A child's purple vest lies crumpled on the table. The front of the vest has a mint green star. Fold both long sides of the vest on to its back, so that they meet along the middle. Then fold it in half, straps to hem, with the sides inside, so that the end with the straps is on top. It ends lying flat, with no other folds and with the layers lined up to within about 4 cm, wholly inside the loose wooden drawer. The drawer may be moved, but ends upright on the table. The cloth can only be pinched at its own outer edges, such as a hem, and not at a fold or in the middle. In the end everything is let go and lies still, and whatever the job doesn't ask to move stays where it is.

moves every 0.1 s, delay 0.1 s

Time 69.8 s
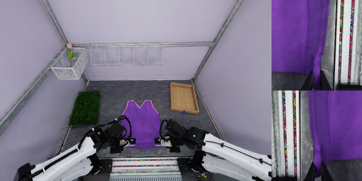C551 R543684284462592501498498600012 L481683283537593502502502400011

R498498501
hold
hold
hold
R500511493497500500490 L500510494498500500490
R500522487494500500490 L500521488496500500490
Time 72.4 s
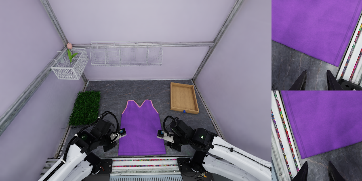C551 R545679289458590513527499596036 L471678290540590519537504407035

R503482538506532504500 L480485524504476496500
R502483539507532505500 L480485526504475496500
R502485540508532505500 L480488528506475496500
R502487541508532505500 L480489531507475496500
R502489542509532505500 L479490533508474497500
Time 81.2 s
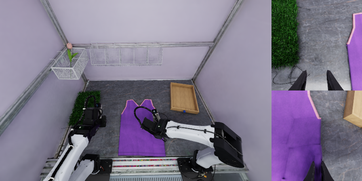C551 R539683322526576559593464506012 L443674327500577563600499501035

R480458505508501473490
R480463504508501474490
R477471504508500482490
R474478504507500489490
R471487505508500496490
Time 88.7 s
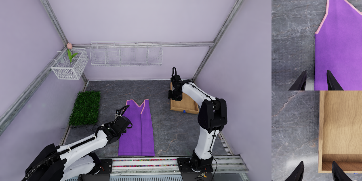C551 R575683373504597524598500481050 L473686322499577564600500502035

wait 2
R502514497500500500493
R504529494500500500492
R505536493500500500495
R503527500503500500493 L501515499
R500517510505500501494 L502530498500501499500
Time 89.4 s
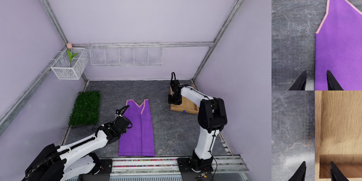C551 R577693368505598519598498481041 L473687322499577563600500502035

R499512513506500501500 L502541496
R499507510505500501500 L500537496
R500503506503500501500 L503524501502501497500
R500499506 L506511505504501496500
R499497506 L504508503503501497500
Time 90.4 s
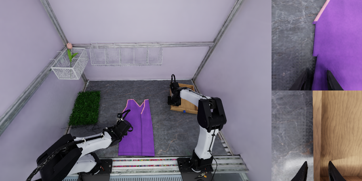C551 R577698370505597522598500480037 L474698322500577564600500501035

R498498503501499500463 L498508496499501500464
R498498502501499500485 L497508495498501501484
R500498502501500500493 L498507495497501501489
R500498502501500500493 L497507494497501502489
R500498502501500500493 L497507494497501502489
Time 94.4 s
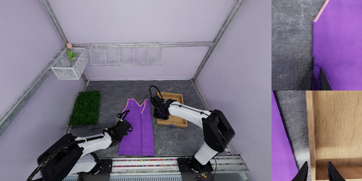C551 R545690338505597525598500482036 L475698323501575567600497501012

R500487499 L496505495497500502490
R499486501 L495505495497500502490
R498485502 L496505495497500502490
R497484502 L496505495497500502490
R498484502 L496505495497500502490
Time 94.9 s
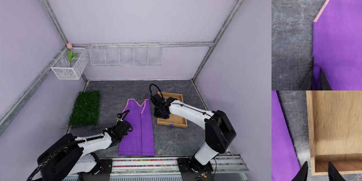C551 R545687338506597524598499481036 L475698323501575567600497501012

R498485502 L495505495497500502490
R498488501 L495505495497500502490
R498491501 L496506495497500502490
R498493502 L496505495497500502490
R497494503 L496505495497500502490
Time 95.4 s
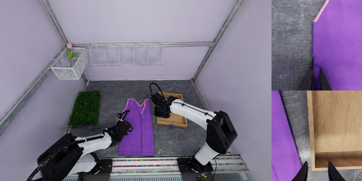C551 R545684338506597523598498481036 L475698323501575567600497501012

R497494503 L496505495497500502490
R497495503 L496505495497500502490
R498498501 L495505495497500502490
L495505495497500502490
L496505495497500502490
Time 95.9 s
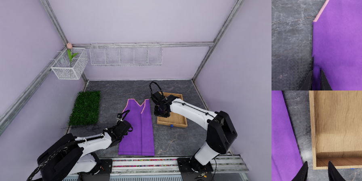C551 R545682338505597524598499481036 L475698323501575567600497501012

L496505495497500502490
L496505495497500502490
L496505495497500502490
L496505495497500502490
R498497505501493501500 L496490495497500509490
R496493511503488501500 L496475495497500515490
R495491514504485502500 L496467495497500518490
R493489519506481503500 L498455500500498521490
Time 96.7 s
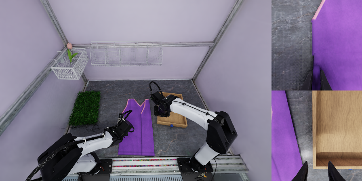C551 R544682339505597525599498488036 L475697320497578562600506497012

R493488522507478504500 L499445506505496522490
R494489519507482504500 L499452509507496517490
R492487521508480505500 L501454508507495520490
R490486523509478506500 L503453506507495523490
R490486527510475506500 L515450509508496526490
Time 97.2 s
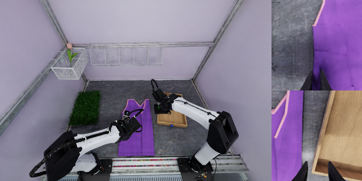C551 R542680344497595530599500510036 L478686319479578559595531494012

R490487529511473506500 L519450510510497526490
R488487530511472506500 L518457508510496525490
R486488530511471506500 L519462507510497524490
R485489530512470507500 L523470507510497516490
R485493530511470506500 L527477507510498509490
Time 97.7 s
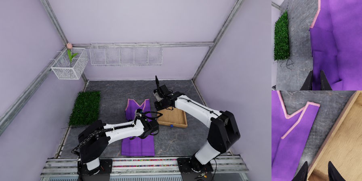C551 R541676352483592536592501539036 L491678320456568559581558493012

R486499529510470506500 L530487507510498503490
R485502529510470505500 L533494508510499500490
R485505528510469505500 L534503509509499499490
R485506527510469505500 L533509509509499498490
R484507528510469506500 L530514509509499498490
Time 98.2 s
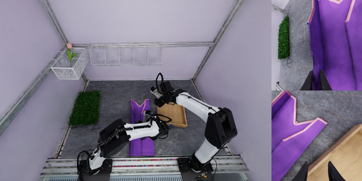C551 R538675361468587537574499567036 L503682319451564559576564494012

R485508527510469507500 L527517508509500497490
R485511526510469507500 L520507508508500496515
R485513525510469507500 L515497510508500495515
R485515524510469507500 L513487511509500493513
R486517524510469507500 L512485511509500493500
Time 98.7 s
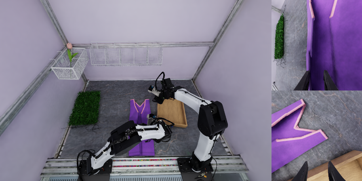C551 R535679370453583531548494587036 L508691319448562559574567495025

R487517521510471507500 L513471510508500488500
R489518518509473507500 L515457510508500483500
R490516512507476506500 L516447510508500480500
R490519513506475506500 L511450520505508481507
R491523514506474506500 L505462530502516484507
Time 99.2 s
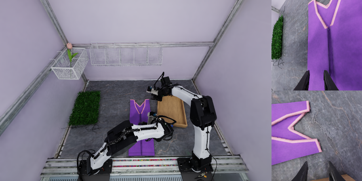C551 R532684378443578525523486596036 L510686320454564561580560497025

R494521508503479506500 L498476538499523489500
R498518499500486505500 L499483544499527490500
R499511492497492505500 L507485546499530490500
R498506494498495505500 L512483546500533489500
R498506496497497505500 L515481546501534488500
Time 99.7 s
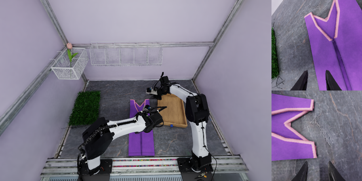C551 R531689382437576518503479598036 L503680331477574563583549473031

R499506496497497505500 L515479546502534487500
R499506497497498504500 L516478546503535487500
R500507498497499502500 L516477546503535487500
R500505498 L515477544504536487500
R499502499 L514476543504536487500
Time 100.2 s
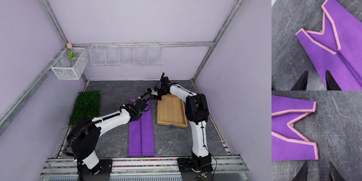C551 R531690381434574514501481598036 L499681345505581559573537443031

L513478542505536487500
R500498501 L513481542505536487500
L514484544505536487500
L514487544505536487500
L512490543505536488500
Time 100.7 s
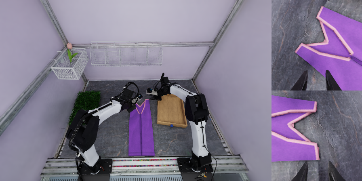C551 R530690381434574514501482598036 L495683358530583548555526420031

L510493540505536488500
L508497535504534489500
L507498529504531490500
L507496522504527491500
L508490513505520492500
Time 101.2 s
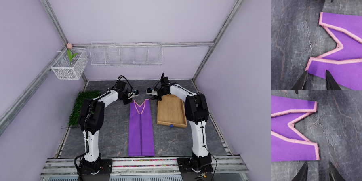C551 R530690381434574514501482598036 L493689374553580528524518405031

L507489511504517493500
L505489511504514493500
L504490516504513493500
L501493513504511494500
L501493512504510495500
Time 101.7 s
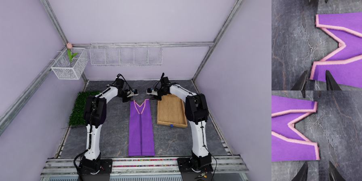C551 R530690381434574514501482598036 L493691378561577518509516402031

L502492511504509495500
L503491512504509494500
L502491513504508494500
L502491510504506495500
L502489508504505495500
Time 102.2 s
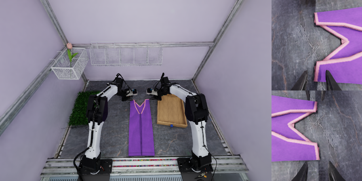C551 R530690381434574514501482598036 L493693380564576512501515401031

L503488506504504496500
L504486508505503495500
L504487508505502496500
L503488508505502496500
L503489508504501496500
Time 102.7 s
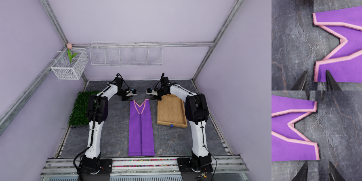C551 R530690381434574514501482598036 L493692380565576510498514401031

L502491507504501497500
L501495505
L501498502
hold
hold
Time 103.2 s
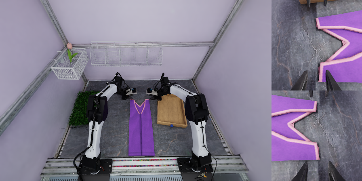C551 R530690381434574514501482598036 L493690382567573511497518402031

hold
hold
hold
R492507501496499500500 L501508497495498500500
R485513501492498500500 L501514496491497500500
R482519501490498500500 L502518495489497500500
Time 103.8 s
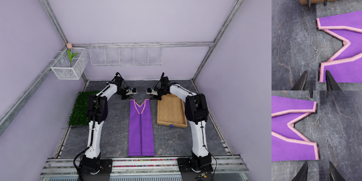C551 R530689382434574514501482598036 L493690382567573512497518402031

R482525493487497500500 L502519493487497500500
R483525488485497500500 L502516491487497500500
R487518488488498501500 L502510492490497500500
R491514489491499502500 L502509493492497500500
R494513489493499502500 L501509494494498500500
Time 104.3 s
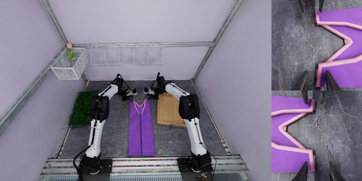C551 R526695385435576507498489599036 L493696382567574507500509400031

R493514490494499502500 L501512494495498500500
R494517491494499502500 L501514495495499500500
R493518491494499503500 L501515495496499500500
R493517491495499503500 L500514495496499500500
R493515492495499503500 L500513494496499501500
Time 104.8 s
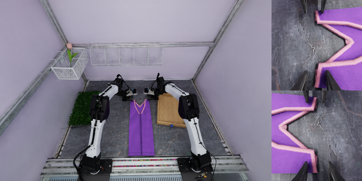C551 R526697384435576505498491600036 L494697382567574506500508400031

R494515491495499502500 L500514494496499501500
R494515491495499502500 L500514494495499501500
R495515491495500502500 L499513494495498501500
R495515491495500502500 L498514494495498502500
R495515490495499502464 L498514493495498502468
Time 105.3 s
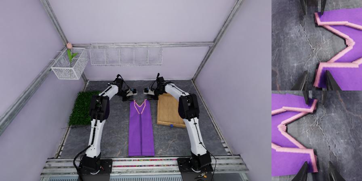C551 R525697384434575506498491600036 L494697382568573506500508400031

R497514491495499500464 L498514493495499502468
R499513493496500499485 L498513494496499502485
R501513494496500498487 L498512494496499503487
R501512494496500498487 L498512494496499503487
R502512495497500497487 L498511494496499503487
